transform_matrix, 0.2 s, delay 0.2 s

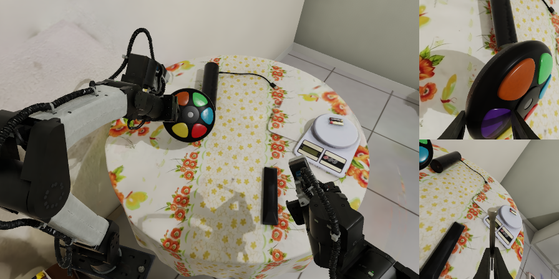R 241 -138 189, 94 17 -30, 30 -82 49, 5. L 387 246 140, 61 -14 -78, 6 -97 22, 54. Camera -113 -15 712, 60 17 -78, 27 -96 0
right matrix: 0.160 0.303 0.940 0.241 0.553 -0.816 0.169 -0.138 0.818 0.493 -0.298 0.189; gripper: 0.005
left matrix: 0.789 0.057 0.611 0.387 0.182 -0.973 -0.144 0.246 0.586 0.224 -0.778 0.140; gripper: 0.054

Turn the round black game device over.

right matrix: 0.159 0.302 0.940 0.241 0.552 -0.817 0.169 -0.138 0.819 0.492 -0.296 0.189; gripper: 0.000
left matrix: 0.606 -0.203 0.769 0.392 -0.321 -0.947 0.003 0.232 0.728 -0.248 -0.639 0.165; gripper: 0.038
